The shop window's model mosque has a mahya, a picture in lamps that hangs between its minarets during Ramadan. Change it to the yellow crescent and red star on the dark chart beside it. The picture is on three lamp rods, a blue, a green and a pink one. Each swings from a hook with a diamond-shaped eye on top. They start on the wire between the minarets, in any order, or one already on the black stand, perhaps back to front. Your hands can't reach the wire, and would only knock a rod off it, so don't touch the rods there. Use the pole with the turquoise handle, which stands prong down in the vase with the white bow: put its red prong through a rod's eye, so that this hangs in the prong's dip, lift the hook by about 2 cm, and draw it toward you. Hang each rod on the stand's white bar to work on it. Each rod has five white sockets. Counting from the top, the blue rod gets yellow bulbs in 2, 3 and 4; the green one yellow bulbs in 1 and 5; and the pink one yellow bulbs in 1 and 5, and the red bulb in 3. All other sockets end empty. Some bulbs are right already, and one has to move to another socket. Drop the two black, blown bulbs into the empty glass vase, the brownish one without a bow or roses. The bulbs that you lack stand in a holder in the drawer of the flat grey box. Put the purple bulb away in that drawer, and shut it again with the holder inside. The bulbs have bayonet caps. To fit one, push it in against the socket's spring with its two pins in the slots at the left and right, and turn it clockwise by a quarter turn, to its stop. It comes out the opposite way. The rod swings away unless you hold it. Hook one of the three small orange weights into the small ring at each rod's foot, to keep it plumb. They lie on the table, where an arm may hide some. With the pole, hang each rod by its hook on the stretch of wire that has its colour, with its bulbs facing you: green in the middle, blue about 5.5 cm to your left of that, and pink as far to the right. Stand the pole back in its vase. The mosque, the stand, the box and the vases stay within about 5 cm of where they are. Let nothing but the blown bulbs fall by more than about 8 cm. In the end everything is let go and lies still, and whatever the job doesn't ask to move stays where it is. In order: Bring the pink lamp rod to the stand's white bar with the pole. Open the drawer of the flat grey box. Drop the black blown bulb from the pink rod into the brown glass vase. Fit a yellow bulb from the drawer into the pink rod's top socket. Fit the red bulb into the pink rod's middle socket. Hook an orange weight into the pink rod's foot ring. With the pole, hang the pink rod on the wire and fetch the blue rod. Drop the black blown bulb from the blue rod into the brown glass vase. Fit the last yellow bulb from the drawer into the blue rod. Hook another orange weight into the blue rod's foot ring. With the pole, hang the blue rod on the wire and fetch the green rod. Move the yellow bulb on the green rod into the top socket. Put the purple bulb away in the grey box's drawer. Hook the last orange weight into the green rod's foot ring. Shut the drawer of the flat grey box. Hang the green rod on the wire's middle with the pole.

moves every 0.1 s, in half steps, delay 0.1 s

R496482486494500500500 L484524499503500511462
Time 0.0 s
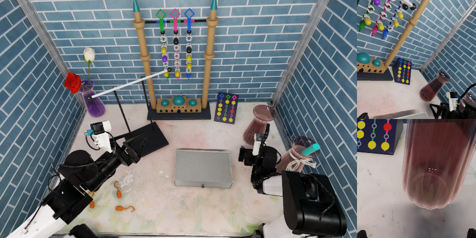C550 R580695368514546587599497486093 L462625341560501580566444451093

R492464472487502502500 L465550498506500521462
R490446465482502503500 L454572499508502530480
R488428465484506504500 L452572492513504533500
R491432460480510502500 L459566490516508536500
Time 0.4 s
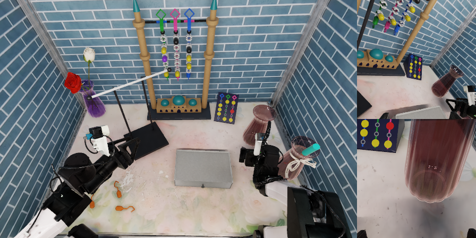C550 R579689364513550586599497487093 L456634342557507582573450453055

R495446455478512504500 L466560488517510534500
R502446446477516506460 L465556491517508534500
R505444443479520506460 L462554495517506532500
R506434439481522507476 L459556498518504531500
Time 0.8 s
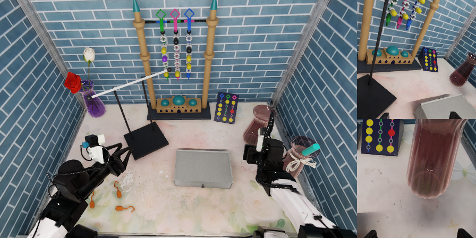C550 R578678359515556582599497483064 L447644342555511583580464452055

R506452454486518504500 L474534496516506522500
R510456447482520505500 L476522497519506520500
R513458437480522504500 L473514500525506522500
R513440429480526504500 L460524500527502527500
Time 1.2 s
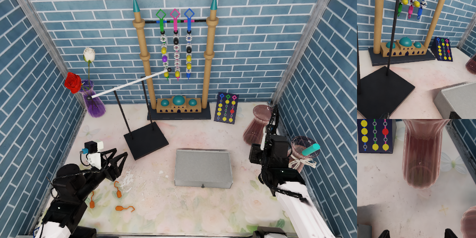C550 R578670353520562576597498476050 L440654343552515584585475453055

R512442439487522502500 L468518501522502523500
R513446435485524502500 L475510499527506523500
R516452427480526502500 L475500501532506524500
R516440421478528504500 L466508502536506528500
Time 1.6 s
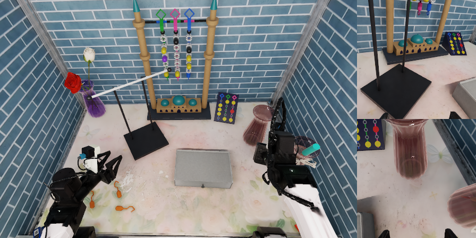C550 R579660345526567570594498467050 L432660343547515587588487454055

R515444431485524502500 L474506503530506524500
R512444433485522502500 L480504504527512521500
R508444431484520504500 L482504505528514519500
R508428433486520504500 L477510506527516521500
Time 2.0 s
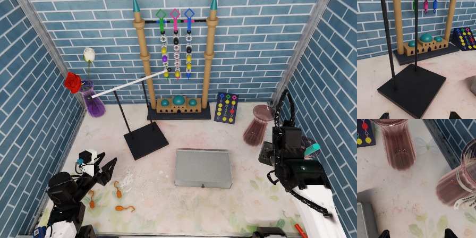C550 R580651337530572562591498459050 L425665345545512588589499455055

R507444448489516503500 L487504502524516518500
R512448453489512503500 L489502509522524511500
R515446457489510503500 L485510516515530505500
R515446465493508502500 L483510516514528502500
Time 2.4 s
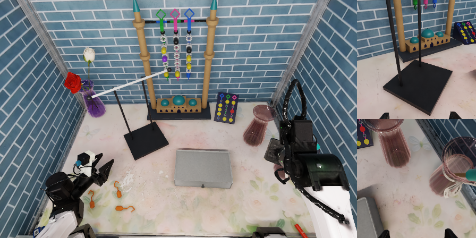C550 R580640331532575559589499454050 L420672347549512587587502451055

R530460471 L484496526517536499500
R545482476496502501500 L481470536527544500500
R560500483 L473468546530544499500
R555504492498496499500 L478472537525540499500
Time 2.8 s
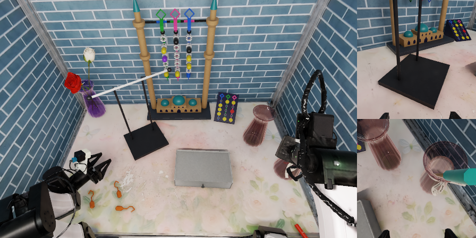C550 R587634328535576555585499447050 L414678353560511580580495441055

R544506499501492498500 L489474524521536498500
R525506506502490499500 L497476511517528499500
R521506506502492499500 L495490509509522499500
R519504506502494499500 L495500509505516497500
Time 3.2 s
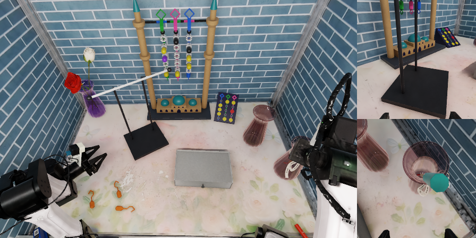C550 R595635326536577553584499445050 L411676359570503571571499430055

R522504503502498499500 L490506512502512499500
R518504503500498500500 L491510510499508498500
R515504505 L491508508499508498500
R514504502500500500500 L491508510499506498500
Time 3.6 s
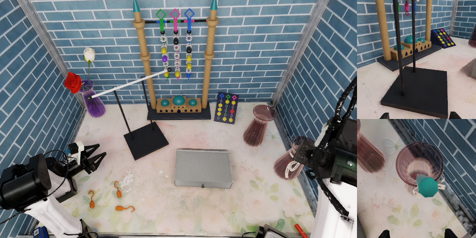C550 R599637325536577553583499445050 L410677361574501568568500426055

R516504501 L490514512497506497500
R515504500502502499500 L489512509497506497500
R512502502 L492508506497504497500
R505500504 L495506503
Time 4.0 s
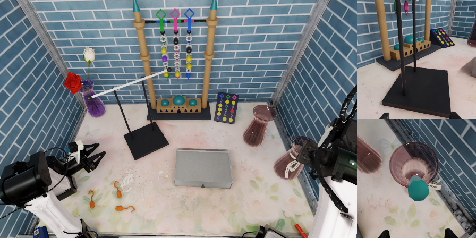C550 R601638324537577552582499443050 L409678363575501566566500425055

R503496505 L498506499
R501498504 L498506499
R501498504 L498506499
R501498504 L498504501
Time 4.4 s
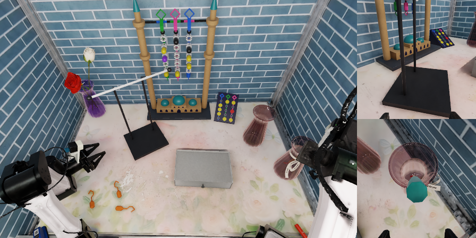C550 R602638325537577552582499443050 L408678363575501566566499425055

hold
hold
hold
hold
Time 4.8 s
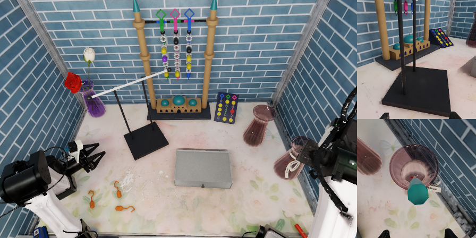C550 R602638325537577553582499443050 L408679363576501565565498424055

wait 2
R513500521503498503500
R523500541507496504500
R535508550506496506500
R536510553507498504500
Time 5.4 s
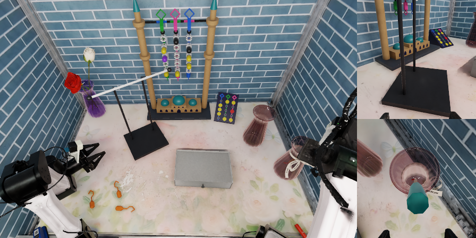C550 R604639328535577553583501444050 L408679363576501565565498424055

R530512545508498500500
R523518541507498498500
R516532530502498501500
R511542524497500503500
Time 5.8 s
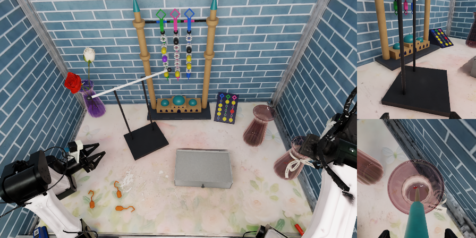C550 R608642334534577555583503444050 L408679363576501565565498424055

R507530517
R505514512
R504502507502500501460
R503500505502500501460
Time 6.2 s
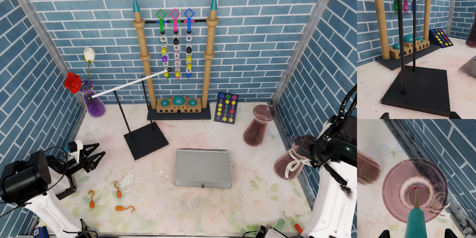C550 R609647336533578554583504444041 L408679363576501565565498424055

R501502502499500502469
R499502504499500502481
R499502504499500502481
R499502502499500502481
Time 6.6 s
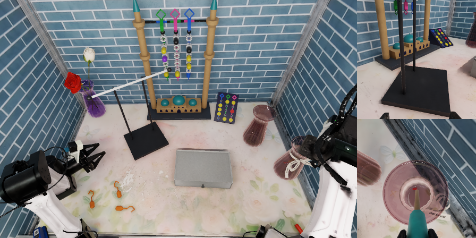C550 R610647336533578554583504444019 L408679363576501565565498424055

R493486488496500501490
R485470474491500501490
R480448471492500500490
R477430466495502496490
R478424468495500494490
R480426469498500493490
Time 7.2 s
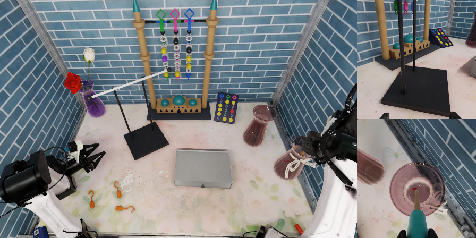C550 R608639335533578554583503445019 L408679363576501565565498424055

R481428467500500492490
R478430464503500490490
R474428456507500490490
R470426449512502487490
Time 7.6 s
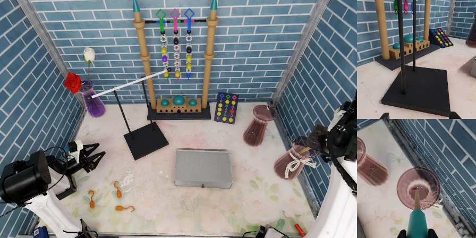C550 R606627332535575556584502445019 L408679363576501565565498424055

R466416446520500483490
R464406445525500478490
R468386455533498474490
R471378464537496474490
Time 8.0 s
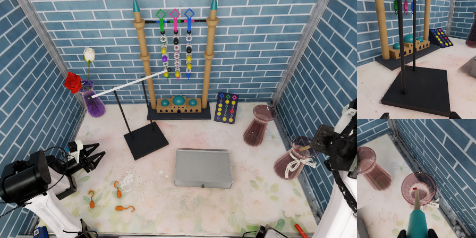C550 R601616326540566563584502446019 L408679363576501565565498424055

R473378477542492471490
R475382486547490470490
R477398493550486467490
R480408496553486464490
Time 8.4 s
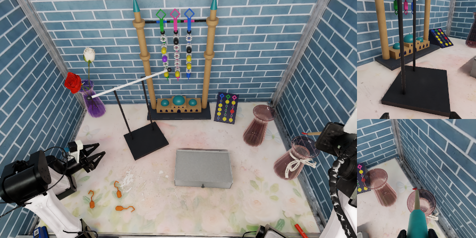C550 R598601323544549575586502449019 L408679363576501565565498424055

R486434504545484461490
R488446511538482459490
R488450519526478456490
R487458529518476453490
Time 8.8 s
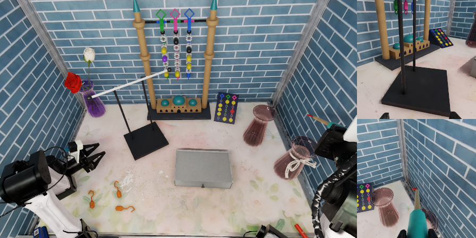C550 R596597322544529585589498455019 L408679363576501565565498424055

R477456535511472451490
R470456537507470448490
R461452538508468446490
R463456539506470445490
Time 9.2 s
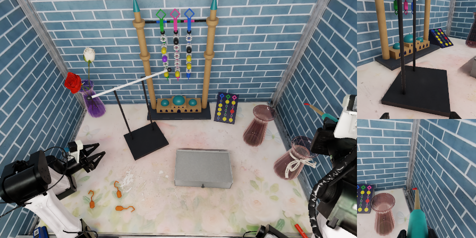C550 R593595328536520591593482468019 L408679363576501565565498424055

R463462539506472445490
R463464539506472445490
R462466536508474446490
R462466536510474447490
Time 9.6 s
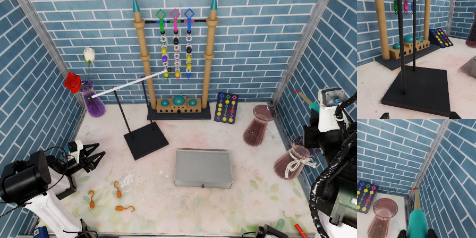C550 R587594335522515596591461485019 L408679363576501565565498424055

R457466533512474447490
R455464530514474448490
R450464529516474446490
R448464526518474447490
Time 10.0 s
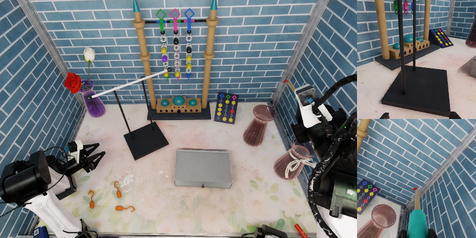C550 R580593342510510599581441498019 L408679363576501565565498424055

R444466525518474447490
R445464523520476448490
R442466520524476449490
R443468516526478449490
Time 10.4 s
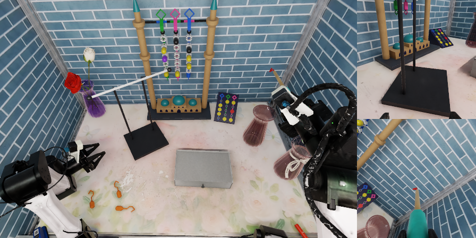C550 R571592347495506600565424508019 L408679363576501565565498424055

R442468514525478451490
R440464511527478452490
R438460506531478453490
R436466505533478454490
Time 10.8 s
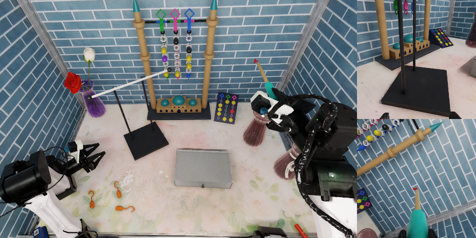C550 R561592352482503598545411511019 L408679363576501565565498424055

R434470503533478454490
R433468500535478454490
R434466497538480457490
R435464495539482460490
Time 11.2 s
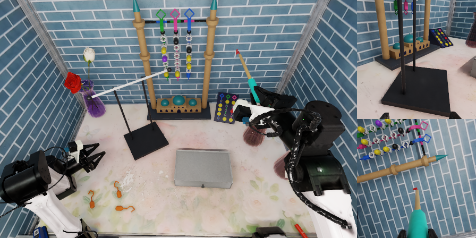C550 R549592354467498595523403506019 L408679363576501565565498424055

R434464497540486466490
R435460499538488470490
R433462513533490481490
R436462526529494488490
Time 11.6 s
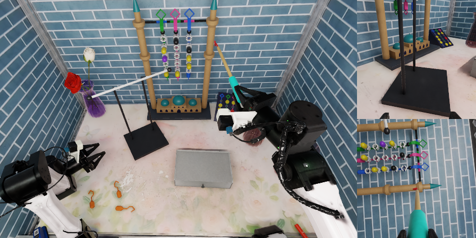C550 R536591355454493588506400496019 L408679363576501565565498424055

R450464527523498494490
R455460530521500500490
R456448528520500504490
R446438532521496506490
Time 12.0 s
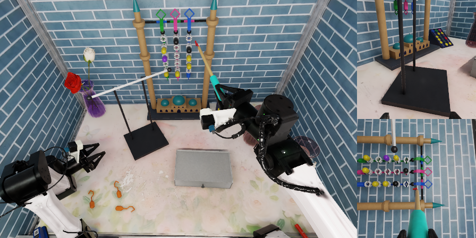C550 R524595362447495585500400494019 L408679363576501565565498424055

R463436520521498506490
R468442524519500506490
R472442523519500508490
R467440526519500508490
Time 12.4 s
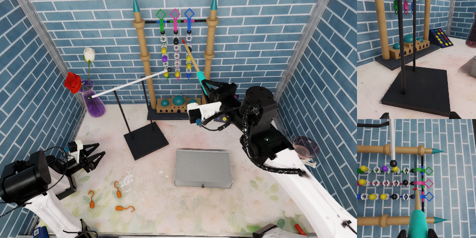C550 R515595368443494582499400493019 L408679363576501565565498424055

R475446520517500507490
R487446517515502507490
R496444513517504507490
R498440512516504509490
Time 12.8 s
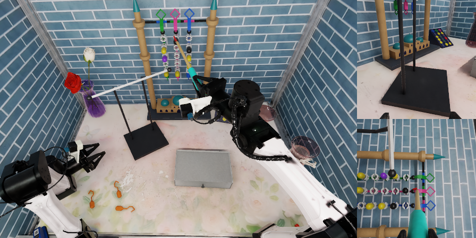C550 R510595374442494581499400493019 L408679363576501565565498424055

R499446510515504507490
R500448508515504507490
R501448504515504507490
R503448505514504508490
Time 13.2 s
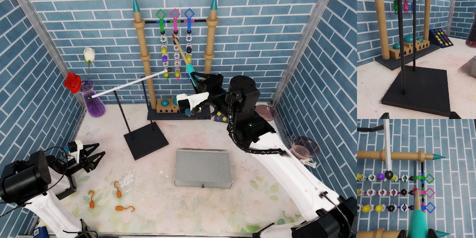C550 R508595377442494581499400492019 L408679363576501565565498424055

R505448506514504508490
R505446504514504508490
R508448500515504507490
R510446495514504508490
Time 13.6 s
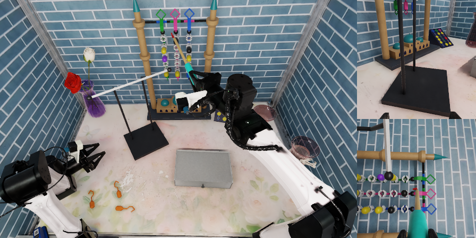C550 R507595379442494581499400492019 L408679363576501565565498424055

R511446493514504508490
R509446490514504508490
R511446491514504508490
R511446491515504507490
R511452493513504506490
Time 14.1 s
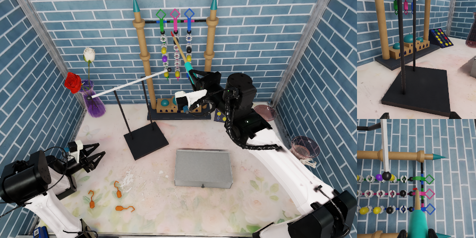C550 R507594379442493581500400491019 L408679363576501565565498424055

R508466494509504505490
R506484495
R505496497
R503498497
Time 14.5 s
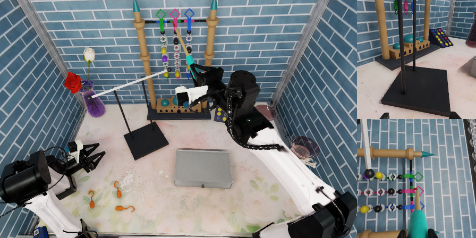C550 R508589379443487581502401486019 L408679363576501565565498424055

R501500496
R501500496
R501500496
R499500496
R501500496
R501500496
R501500496
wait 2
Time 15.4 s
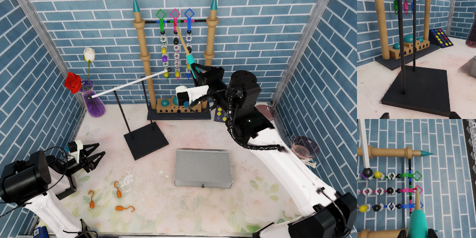C550 R508588379444487582503401486019 L408679363576501565565498424055

R498506501
R498506501
R498506501
R499504510
R499502518
R499502518
R496500522498500499490
R494502527
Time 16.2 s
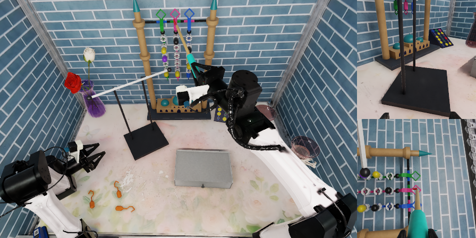C550 R509587379444486581503401485019 L408679363576501565565498424055

R494506534498502499490
R497510530
R499510531
R501504532
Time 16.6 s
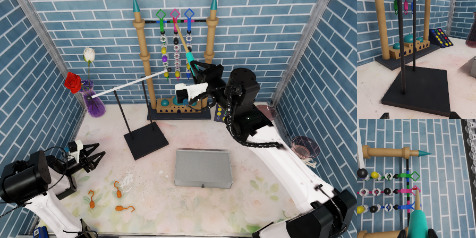C550 R508587380444486582503401485019 L408679363576501565565498424055

R500502529
R499504525
R496506520
R497506518
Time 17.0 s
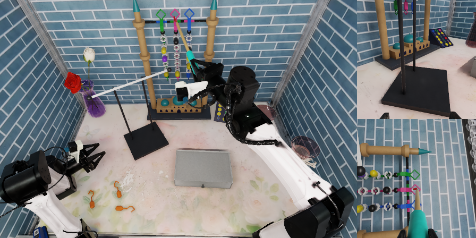C550 R508586382445486582503401485019 L408679363576501565565498424055

R497506518
R497508518
R498508514
R500506508
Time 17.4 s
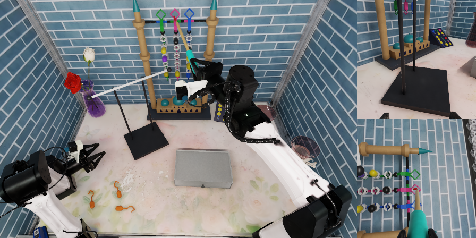C550 R508587383445486582503401485019 L408679363576501565565498424055

hold
hold
hold
hold
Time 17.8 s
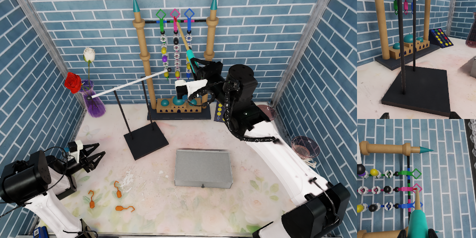C550 R508587384445486582503401485019 L408679363576501565565498424055

hold
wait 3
R498500506
R498498512
R497498518
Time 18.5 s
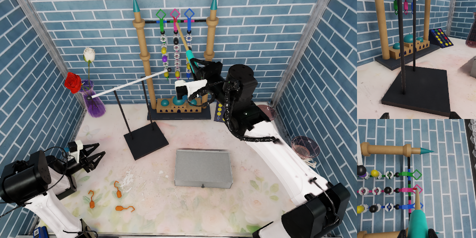C550 R508587384444486582503401485019 L408679363576501565565498424055

R496500520500502500490
R496502520
R497500518
R499498518
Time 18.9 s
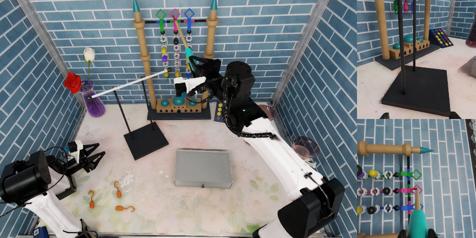C550 R507587387445486582503401485019 L408679363576501565565498424055

R499498518
R500498515
R498500512500502500490
R498502506
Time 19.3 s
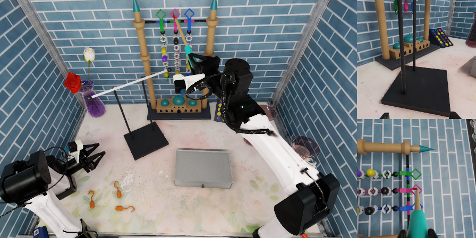C550 R507586390445486582503401485019 L408679363576501565565498424055

R499502504
R499504504
R499504504
R499504504
R499504504
R499504504
R499504504
R501504504
hold
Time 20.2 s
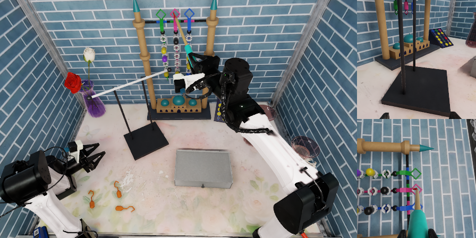C550 R507586390446486583503401485019 L408679363576501565565498424055

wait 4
R499492498502500501490
R499486498504500501490
R499480498
R501474498506500502490
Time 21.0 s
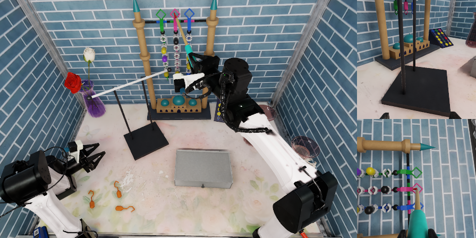C550 R507586391446486583503401485019 L408679363576501565565498424055

R503470497508500502490
R503470497508500502490
R501470496508500502490
R499468496508500502490
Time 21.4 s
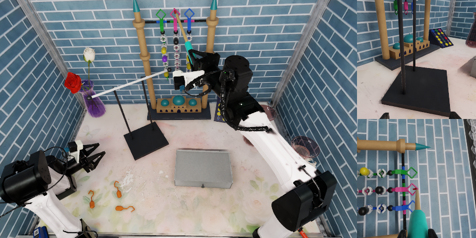C550 R507583391446483583504402483019 L408679363576501565565498424055

R501472496508500502490
R504470495508500502490
R504472493508500502490
R503472490508500502490
